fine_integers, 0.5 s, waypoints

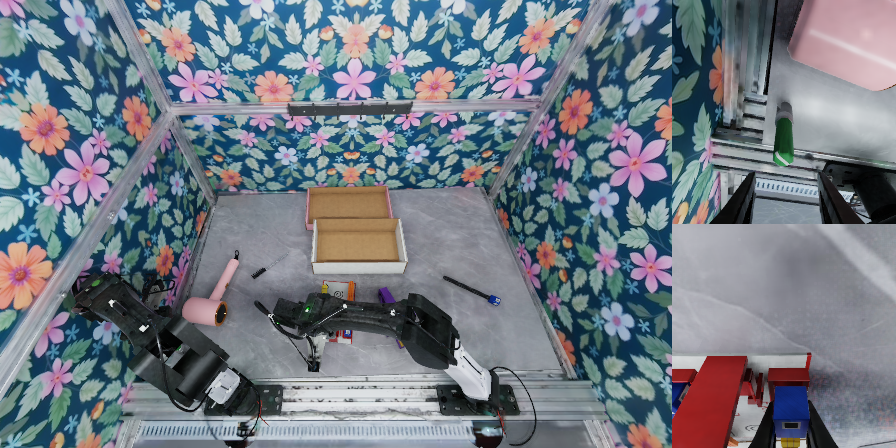R 183 110 33, 27 -1 -96, 8 100 1, 21. L 129 508 142, 0 -1 -100, 20 -98 1, 44. Camera -107 50 910, 61 1 -79, 0 -100 -2
18304,11007,3320,1111,28703,-13,2068,12902,50787,14218,31204,3104,17,4385

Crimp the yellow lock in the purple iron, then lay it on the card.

18469,11025,2217,1117,28633,-26,0,12916,50812,14214,31204,3102,17,4475
